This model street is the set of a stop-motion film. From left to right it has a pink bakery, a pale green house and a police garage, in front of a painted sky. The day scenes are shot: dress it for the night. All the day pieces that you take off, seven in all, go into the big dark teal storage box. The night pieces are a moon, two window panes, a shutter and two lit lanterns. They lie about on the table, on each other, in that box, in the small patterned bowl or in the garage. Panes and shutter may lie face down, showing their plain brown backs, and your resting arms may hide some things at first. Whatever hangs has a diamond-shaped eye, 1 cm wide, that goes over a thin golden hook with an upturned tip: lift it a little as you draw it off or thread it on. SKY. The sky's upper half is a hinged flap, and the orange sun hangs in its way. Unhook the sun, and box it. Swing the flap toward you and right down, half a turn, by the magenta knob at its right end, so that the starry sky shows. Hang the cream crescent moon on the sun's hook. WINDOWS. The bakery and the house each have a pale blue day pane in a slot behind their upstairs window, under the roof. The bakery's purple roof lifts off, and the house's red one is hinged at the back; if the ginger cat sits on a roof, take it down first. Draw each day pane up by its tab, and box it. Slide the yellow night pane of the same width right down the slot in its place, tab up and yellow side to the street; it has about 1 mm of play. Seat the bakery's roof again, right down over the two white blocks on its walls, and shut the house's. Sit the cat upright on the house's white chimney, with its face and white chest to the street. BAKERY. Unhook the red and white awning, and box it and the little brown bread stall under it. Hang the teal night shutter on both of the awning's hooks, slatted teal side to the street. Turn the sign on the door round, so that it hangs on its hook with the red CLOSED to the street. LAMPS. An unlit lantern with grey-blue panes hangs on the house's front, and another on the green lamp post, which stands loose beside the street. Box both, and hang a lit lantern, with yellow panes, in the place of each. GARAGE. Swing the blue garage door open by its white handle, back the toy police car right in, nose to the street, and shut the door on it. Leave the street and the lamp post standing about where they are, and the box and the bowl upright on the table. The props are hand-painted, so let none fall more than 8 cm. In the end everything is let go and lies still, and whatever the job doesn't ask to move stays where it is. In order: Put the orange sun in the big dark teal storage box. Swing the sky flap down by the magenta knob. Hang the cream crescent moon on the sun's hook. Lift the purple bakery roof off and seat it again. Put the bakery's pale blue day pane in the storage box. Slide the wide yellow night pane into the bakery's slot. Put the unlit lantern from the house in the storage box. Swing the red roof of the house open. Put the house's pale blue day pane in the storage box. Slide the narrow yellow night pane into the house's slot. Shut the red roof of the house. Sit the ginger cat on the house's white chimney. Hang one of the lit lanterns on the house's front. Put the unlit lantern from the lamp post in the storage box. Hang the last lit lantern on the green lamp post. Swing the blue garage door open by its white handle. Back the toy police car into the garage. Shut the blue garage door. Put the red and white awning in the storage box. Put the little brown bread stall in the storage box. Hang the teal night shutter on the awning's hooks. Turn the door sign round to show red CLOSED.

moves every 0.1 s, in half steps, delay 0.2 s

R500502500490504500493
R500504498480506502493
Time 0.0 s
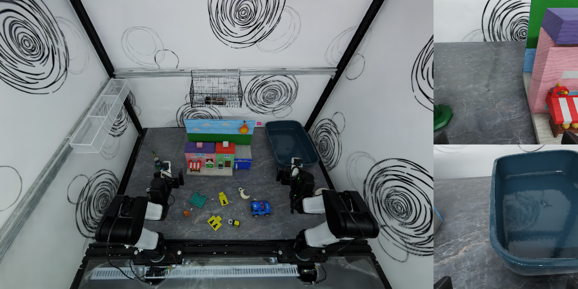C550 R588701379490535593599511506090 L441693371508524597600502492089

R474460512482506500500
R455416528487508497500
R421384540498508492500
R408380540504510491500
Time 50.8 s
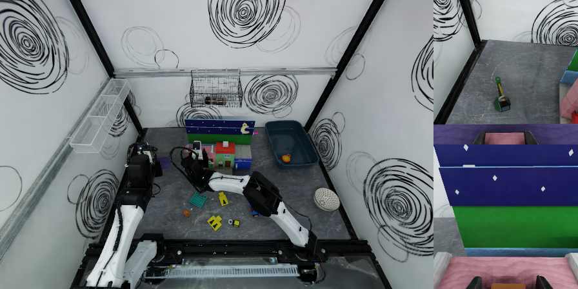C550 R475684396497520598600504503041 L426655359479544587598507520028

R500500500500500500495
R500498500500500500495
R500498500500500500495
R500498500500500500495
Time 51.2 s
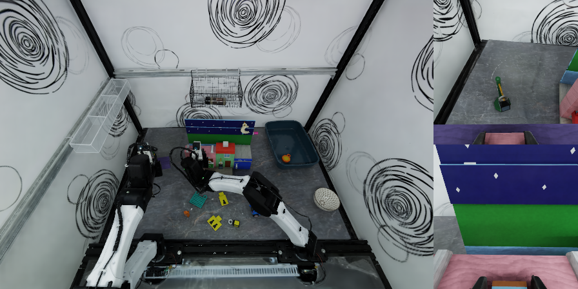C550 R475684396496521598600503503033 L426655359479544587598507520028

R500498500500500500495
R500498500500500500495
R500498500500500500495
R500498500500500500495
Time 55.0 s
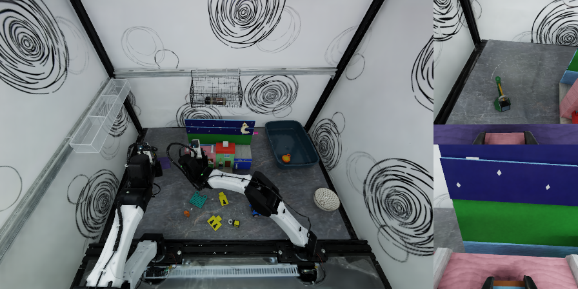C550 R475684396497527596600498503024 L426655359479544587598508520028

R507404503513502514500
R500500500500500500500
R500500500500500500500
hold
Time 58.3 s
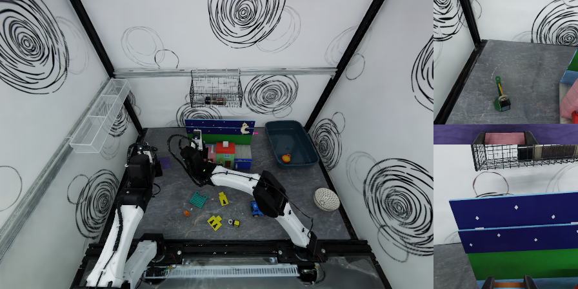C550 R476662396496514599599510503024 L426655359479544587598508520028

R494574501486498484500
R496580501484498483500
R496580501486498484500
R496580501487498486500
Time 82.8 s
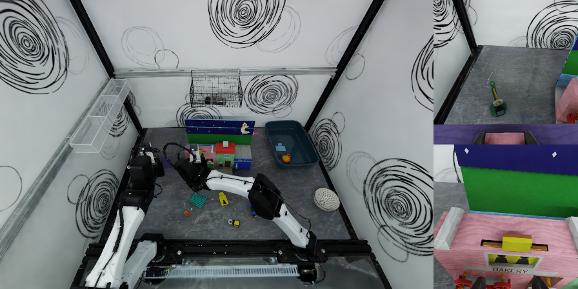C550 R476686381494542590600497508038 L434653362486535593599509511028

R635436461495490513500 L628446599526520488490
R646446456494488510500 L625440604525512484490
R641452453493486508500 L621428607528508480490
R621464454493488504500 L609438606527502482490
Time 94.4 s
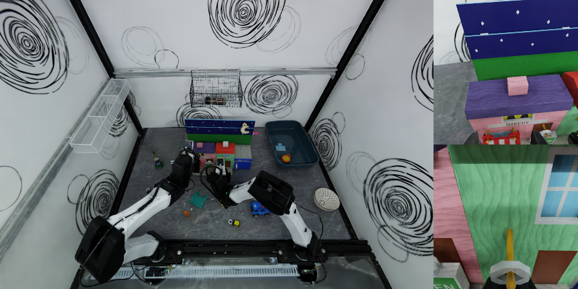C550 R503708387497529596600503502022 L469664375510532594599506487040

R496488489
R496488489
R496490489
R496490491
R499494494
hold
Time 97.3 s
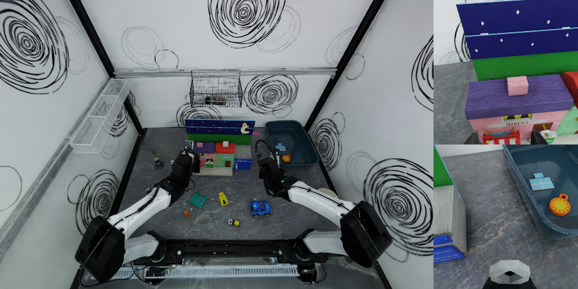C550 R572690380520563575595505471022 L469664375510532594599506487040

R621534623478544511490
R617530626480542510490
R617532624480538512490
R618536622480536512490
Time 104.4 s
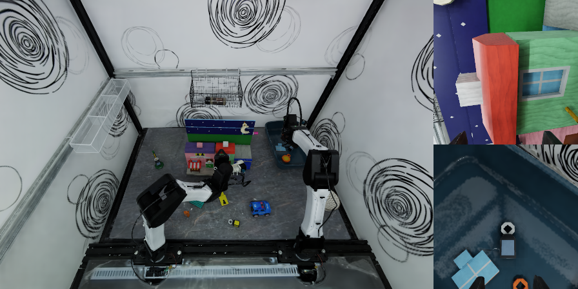C550 R611700421540579547572505431039 L506679383501520598495598481059

L501500506
L501502512
L501504516
L501506514
L503506514
L505506515
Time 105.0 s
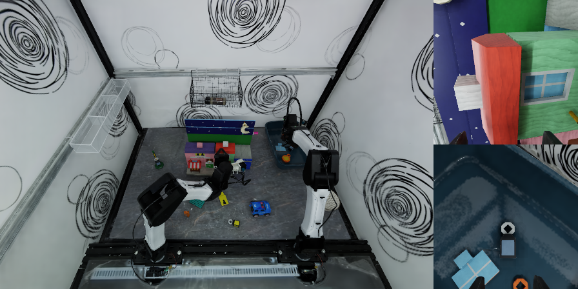C550 R611700421540579547572505431039 L506680385501520598495598480059

L504506518
L503504514
L503504514
L503502514
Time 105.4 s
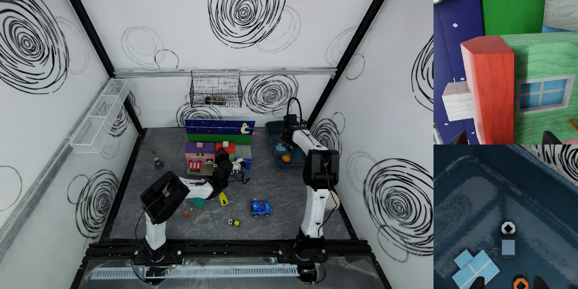C550 R611700421540579547572505431039 L506682387501521598494598479059

L503500512
L501500506
L502496502
L504494501
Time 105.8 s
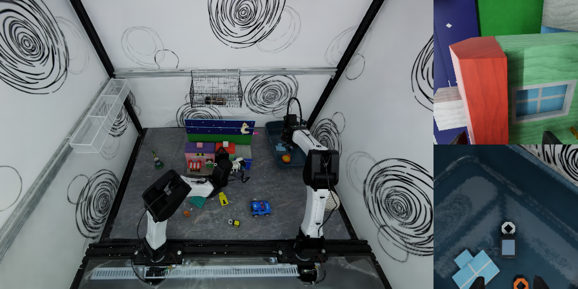C550 R611700421540579547572505431039 L506683389501521598494598479059

L504496501
L504496501
hold
hold
L497478497505500497500
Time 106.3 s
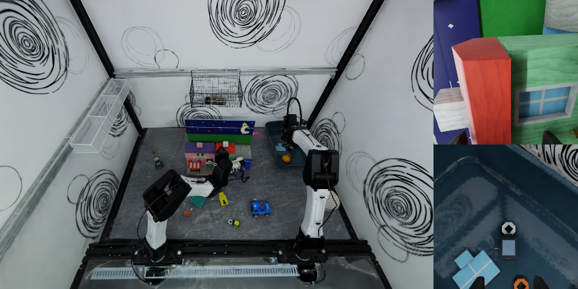C550 R611700421540579547572505431039 L506682389501520598495598480059

L494458493509500492500
L492446491510500492500
L489438488510500490500
L492438490510500490500
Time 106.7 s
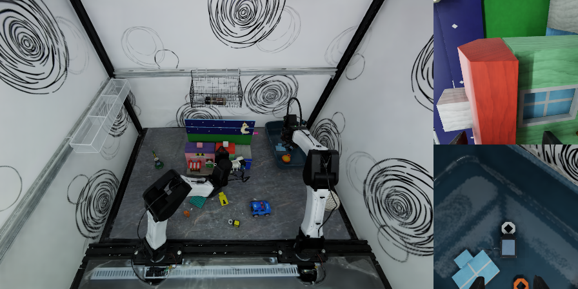C550 R611700421540579547572505431039 L506681389501518598496598482059

L492448491508500490500
L494464493507500494500
L497470495505500495500
L497470495505500495500
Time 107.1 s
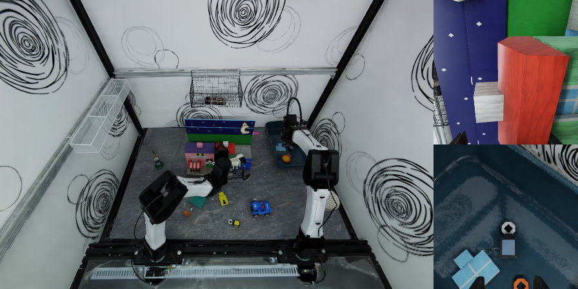C550 R611700421540579547572505431039 L506675389502515599499599485059

L497470495505500495500
L497470495505500495500
L497470495505500495500
L497470495505500495500
L495470495505500495500
L497470495505500495500
L497476495
L497488497
hold
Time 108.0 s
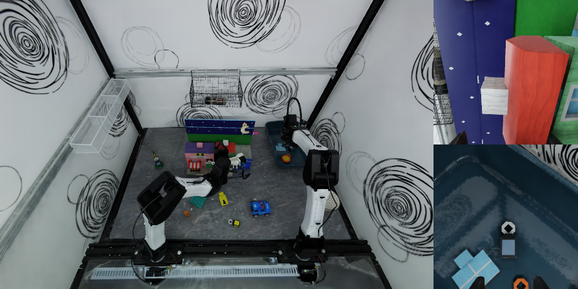C550 R611700421540579547572505431039 L506672389502513599501599487059

L500504498
L500504498
L500504498
L498504498
L500504498
L500504498
L500504498
L498504500
L498504500
L500504500
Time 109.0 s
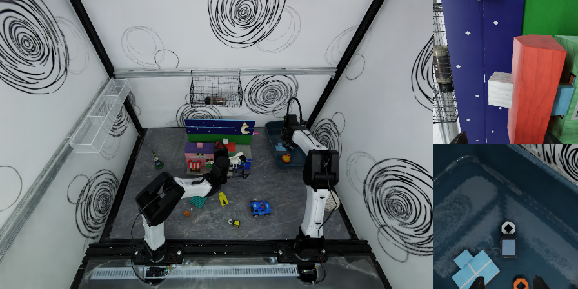C550 R611700421540579547572505431039 L506671389502513599502599487059

L500504500
L500504500
L500504500
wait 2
L500510502493500506500
L501514506488502511500
L500520508483502516500
L502514510483502516500
L503506516486500513500
L503502522490500510500
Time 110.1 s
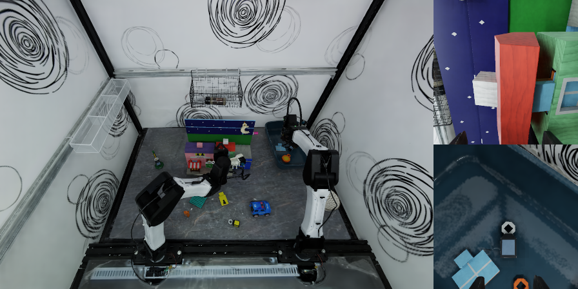C550 R611700421540579547572505431039 L506675388502519598495598481059

L503502524491500508500
L504506526491500508500
L505512525490500510500
L505514525491502508500
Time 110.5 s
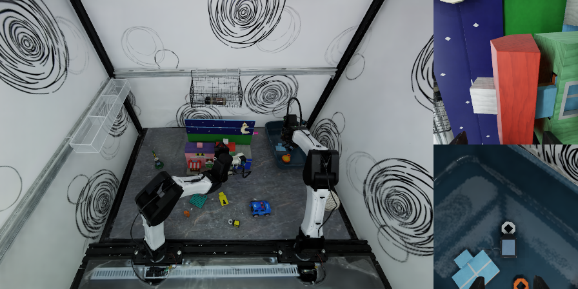C550 R611700421540579547572505431039 L506673391501522598493597479059

L504518528491502508500
L504522528493502508500
L504518530495500505500
L506514529495500505500
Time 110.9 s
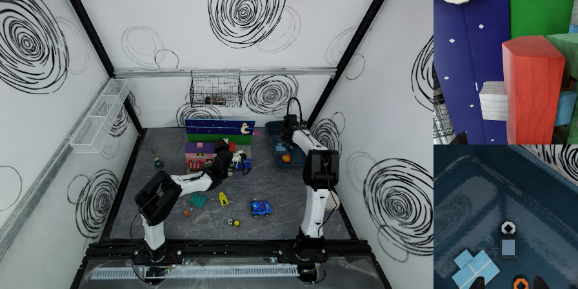C550 R611700421540579547572505431039 L506672393502523597492597478059

L506512529
L506508529
L506508527498500502500
L504506528
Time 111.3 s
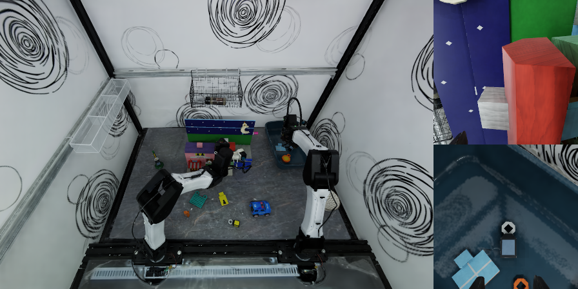C550 R611700421540579547572505431039 L507672395502524597492597477059

L504504528
L504500530500500500500
L502498530
L502498530502500500500
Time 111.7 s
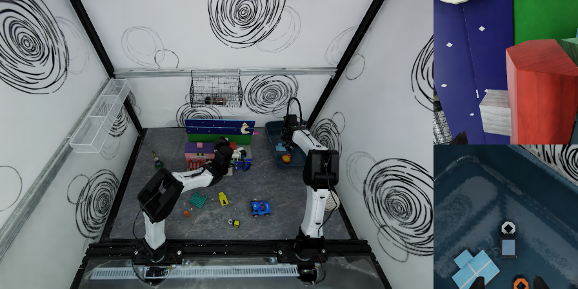C550 R611700421540579547572505431039 L507671397502523597492597477059

L503498532
L503500532502500500500
L504498530
L504496528504498499500
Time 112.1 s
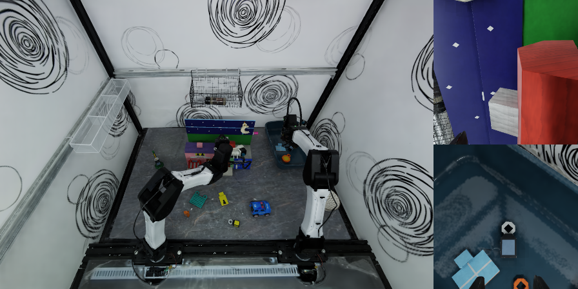C550 R611700421540579547572505431039 L506669399502522598493597478059

L504492526
L504490526503498497500
L501486524505498497500
L501484524505498497500
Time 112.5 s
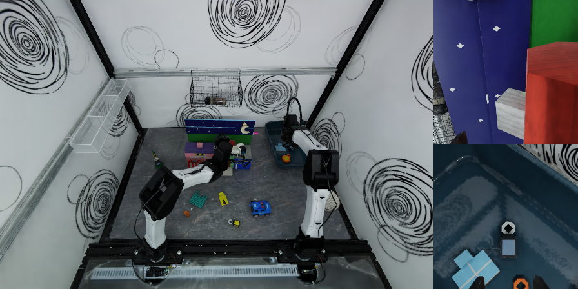C550 R611700421540579547572505431039 L507668401502522598493597479059

L501486524505498495500
L501486524505498495500
L501486522505498495500
L503486522505498495500
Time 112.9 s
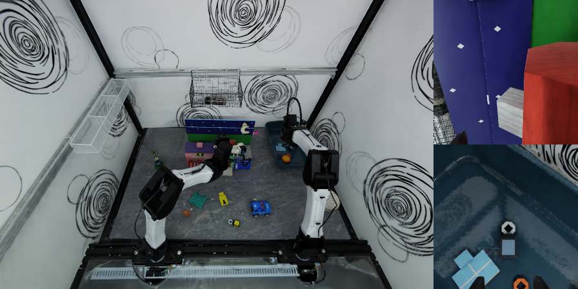C550 R611700421540579547572505431039 L507668401502522598493597478059

L503486522505498495500
L502486518505498495500
L500488510505500497500
L501486504
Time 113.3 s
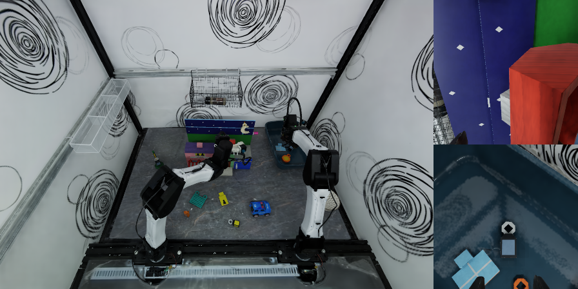C550 R611700421540579547572505431039 L507668403501521598494597479059

L501488504
L500488502
L500488502
L500488502
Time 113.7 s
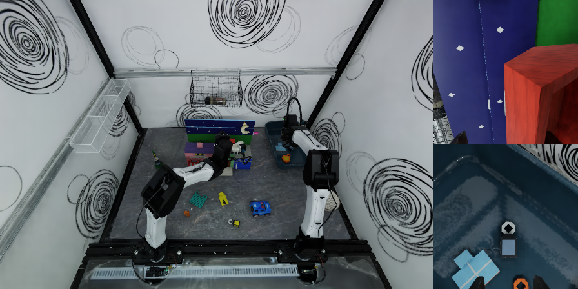C550 R611700421540579547572505431039 L507668403501521598494598479059

L500490500
L500496500
L500504498
L499514496495500503500
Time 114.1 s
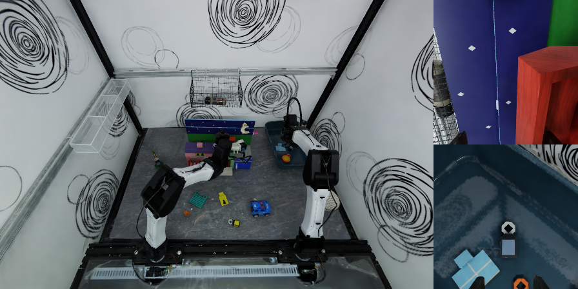C550 R611700421540579547572505431039 L507664404502516599497599484059

L499520494493500506500
L499522494491500506500
L499522494491500506500
L499520494493500506500
L499516496493500504500
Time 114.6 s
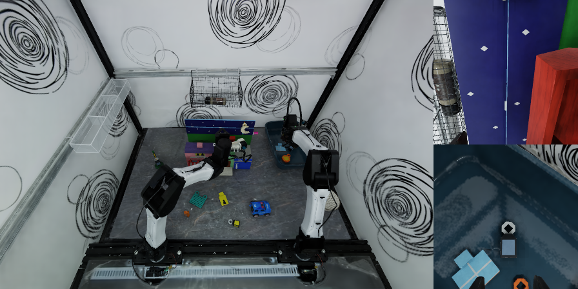C550 R611700421540579547572505431039 L507664404502517599497599484059

L499512496
L499510496
hold
hold
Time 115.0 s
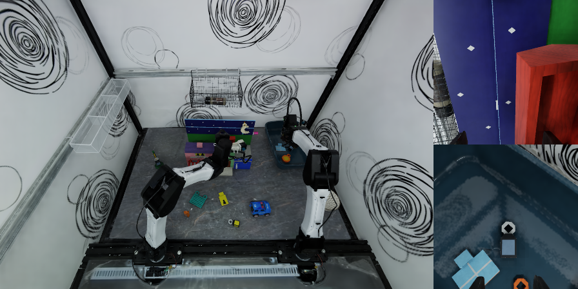C550 R611700421540579547572505431039 L507667404501520598494598480059

hold
hold
R484484499515500505519 L496488470505498497500
R465468497529498510519 L489478441509494494500
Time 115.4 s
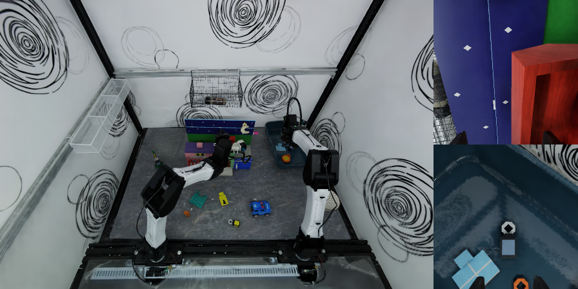C550 R611700421540579547572505431039 L507667404501520598495598480059

R432444468541496518510 L489476410509496492500
R403418449552494524500 L497468392508496490500
R381406429555488527500 L486480397502498489500
R373406425555484527500 L468502409494498491500
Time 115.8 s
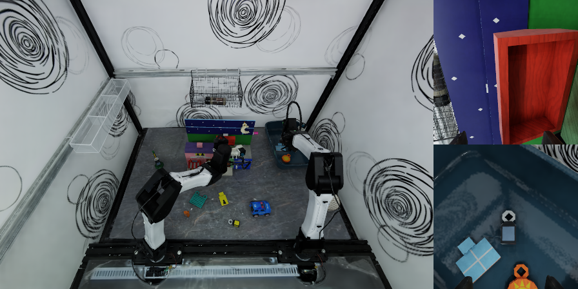C550 R601695410534575558573518434057 L506666390502520598496598480059

R368418428546476525500 L424516424484498481500
R366432429539470520500 L393526431476498472500
R361442434531460510500 L366522429471494461500
R357448435527454500500 L357518426470490455500
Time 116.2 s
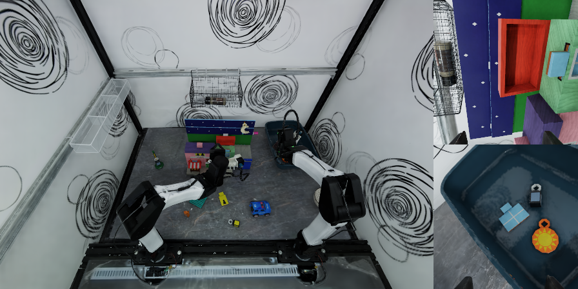C550 R582683397520564574577537448057 L497666378504525597503597475059

R351456442522446489500 L361518423469484451500
R347464447520442479500 L367526422467482452500
R341466465516444472500 L383528433470480457500
R336466480516448468500 L397530440474478463500
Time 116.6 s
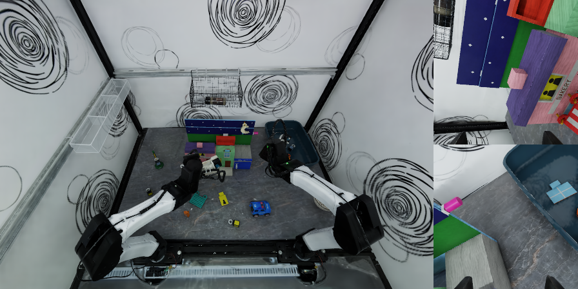C550 R556676385496555584588541477057 L471661367502531595531590470059

R344478499502460461500 L428518458479482470500
R352492515492470455500 L447504471484486475500
R379498538484488456500 L468504486488490484500
R407506551479500458500 L483498496494494489500
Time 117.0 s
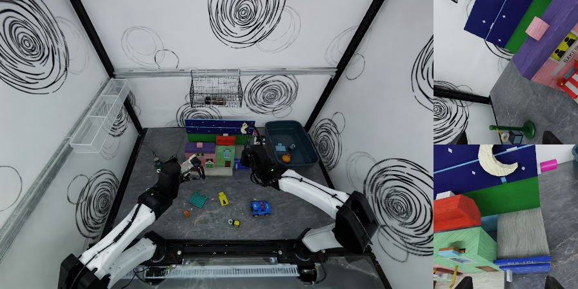C550 R528671382481554582596528504057 L456660360496538593551580469059

R431508558485506466500 L494496501497498495500
R442512555491508475500 L498496502
R470534533494508483500 L500492502
R481546518498504490500 L501490504
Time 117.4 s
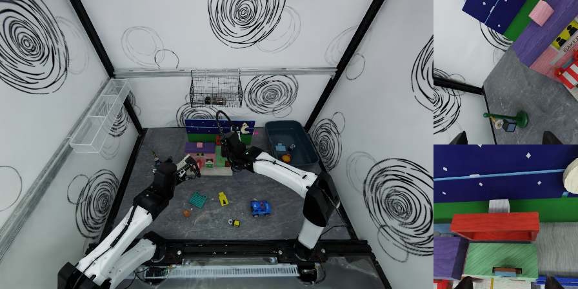C550 R511669392488560579599515504057 L453661359495541591555577468059

R499552504496504491500 L501490504
R504550501494504491500 L501490504
R503540503496504493500 L501490504
R501534504496504493500 L500494502
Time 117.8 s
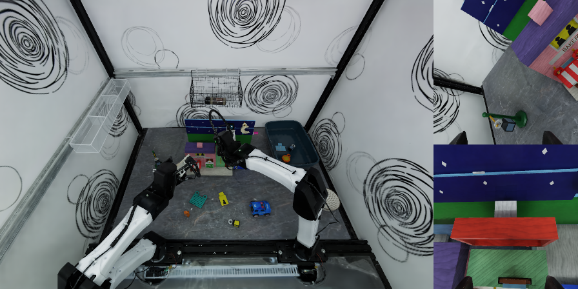C550 R511673392490562578599512503057 L453660359496541591556577469059

R501532504496502493500
R499530506499502494500
R499530504497502495500
R499530506497502495500
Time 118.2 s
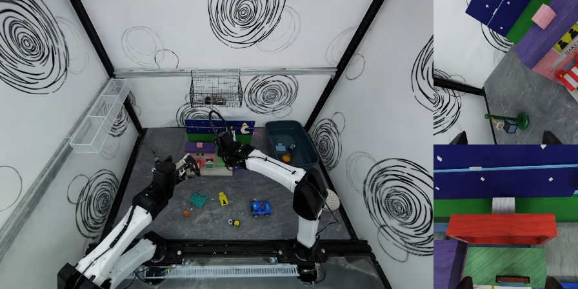C550 R511673392490562578599512503057 L453659359496540592556577469059

R499524506
R499516504
R498504502
hold
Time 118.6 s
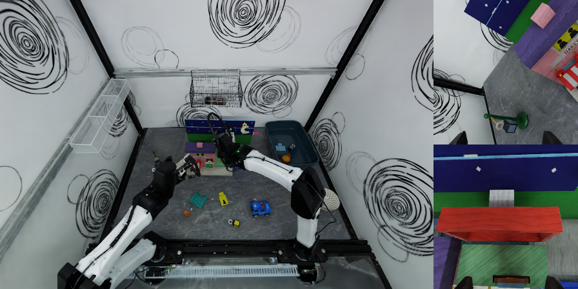C550 R511677392492564576600509502057 L453660359496540591556577469059

hold
hold
hold
R501512506500502498495
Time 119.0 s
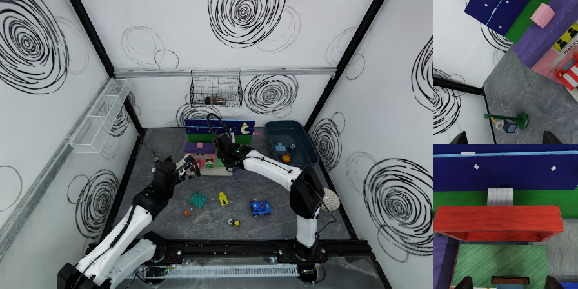C550 R511677392493564577600509502057 L453660359496540591556577469059

R504528509497504495495
R504536509495502495495
R504538507494502493495
R501524506495500497495
R501518504497500497495
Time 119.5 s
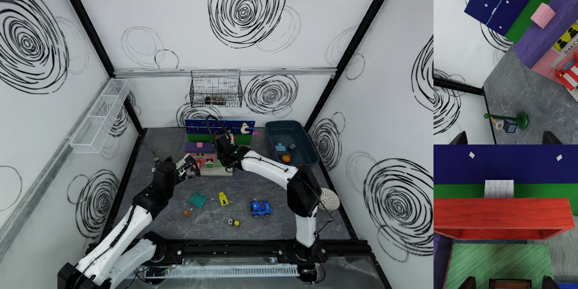C550 R511683393495566575600506501050 L453660359496540591556577469059

R501512504498500498495
R500506502498500498495
hold
hold
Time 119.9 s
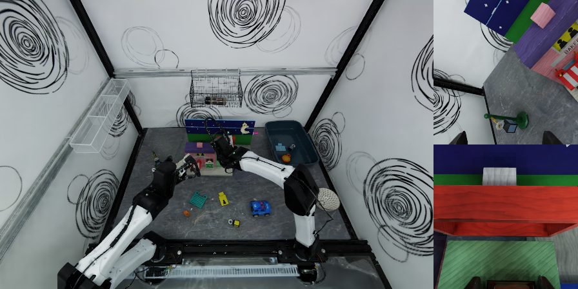C550 R511685393496566575600505501044 L453660359496540591556577469059

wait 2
R502498502500500500495
R500498502500500500495
R500498502500500500495
R500498502500500500495
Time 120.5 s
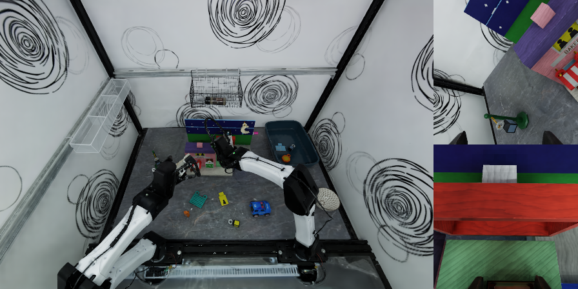C550 R511685393496567574600505501038 L453660359496540591556577469059

R502498502500500500495
R502498500500500500495
R502498500500500500495
R502498500500500500495
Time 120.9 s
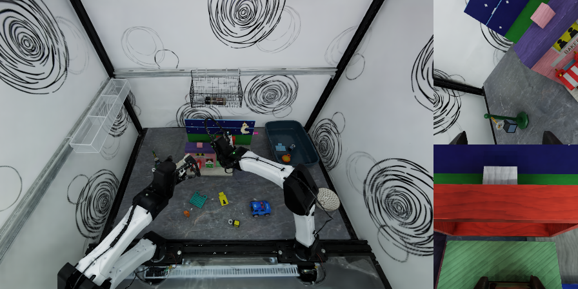C550 R511685393496567575600505501031 L453660359496540591556577469059

R502498500500500500495
R502498500500500500495
R500498500500500500495
R500498498500500500495
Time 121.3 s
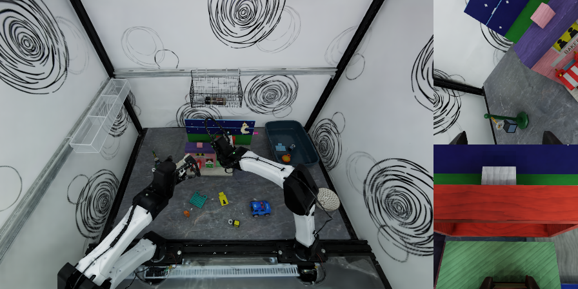C550 R511685393496567574600505501024 L453660359496540591556577469059

R498498498500500500495
R498498498500500500495
R498498498500500500508
hold
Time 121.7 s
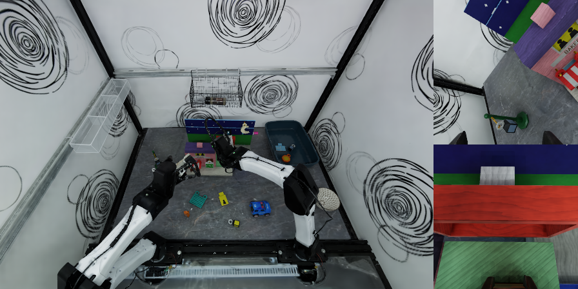C550 R511685393496567574600504501024 L453660359496540591556577469059

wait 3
R500494500
R502488500
R502484500
R504480499
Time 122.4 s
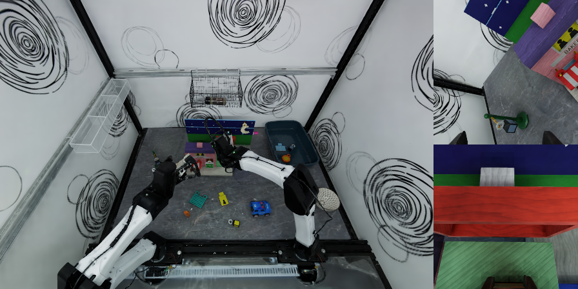C550 R511684393497567574600504501024 L453660359496540591556577469059

R504478499
R503478497
R503476497
R503474497
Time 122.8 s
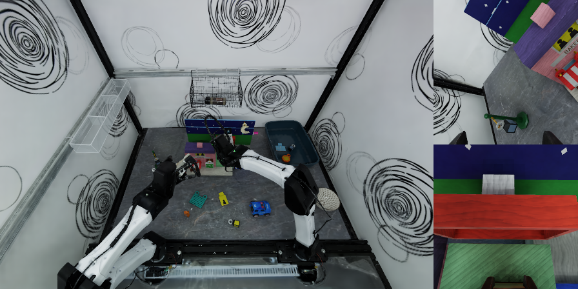C550 R511682393497567574600504501024 L453660359496540591556577469059

R503470497503500503500
R503468495
R505468495
R503466495
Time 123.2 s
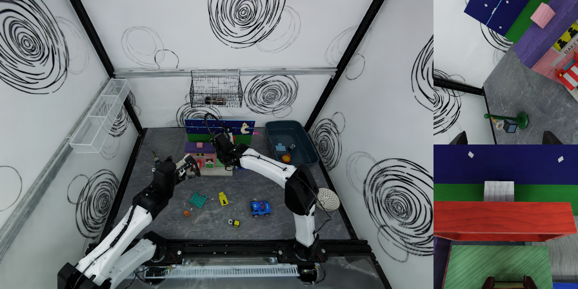C550 R511681393497567574600504501024 L453660359496540591556577469059

R505462495
R505458495
R505456495503500505500
R505454495503500505500
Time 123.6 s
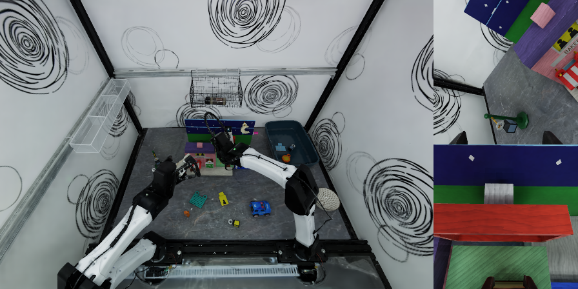C550 R511679393497567574600504501024 L453660359496540591556577469059

R505454493
R505456493
R507456492
R507456492
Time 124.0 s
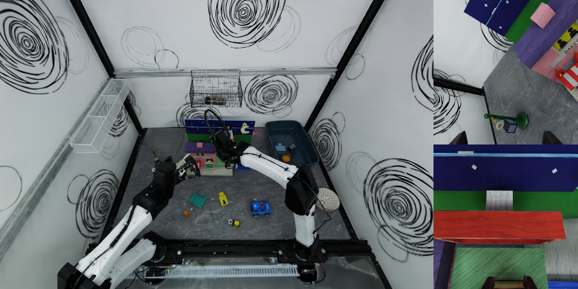C550 R511676393497567574600504500024 L453660359496540591556577469059

R507456492
R505456493
R505456493503498503500
R505460495502498502500
